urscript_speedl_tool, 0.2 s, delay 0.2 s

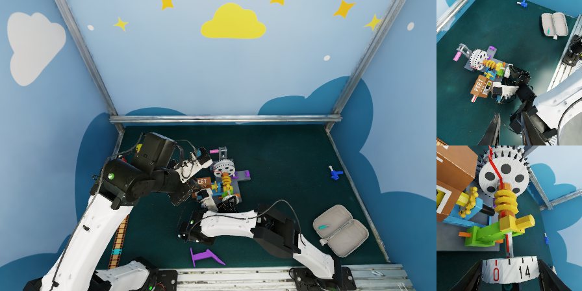R 52 810 371, 42 35 84, 62 -78 2, 64. L -55 554 305, 56 76 34, 51 1 -86, 24. Camera 906, 1 78 63, 100 -2 0

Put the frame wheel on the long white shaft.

speedl(in_tool([0.000, 0.000, 0.000, 0.00, 0.00, 0.00]), a=5) # right
rq_move(189) # right
speedl(in_tool([0.000, 0.000, 0.000, 0.00, 0.00, 0.00]), a=5) # left
rq_move(190) # left
